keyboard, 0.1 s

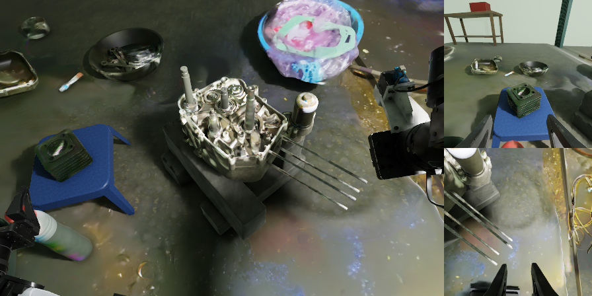R 236 420 273, 6 88 47, 99 -10 8, 29. L -422 447 239, -21 4 98, 98 2 21, 64. Camera 738, -6 81 59, 100 8 0

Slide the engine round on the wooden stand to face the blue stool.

R> a1 f1 s1 q1 l1 x1 L> d11 r6 w5 e1 x1
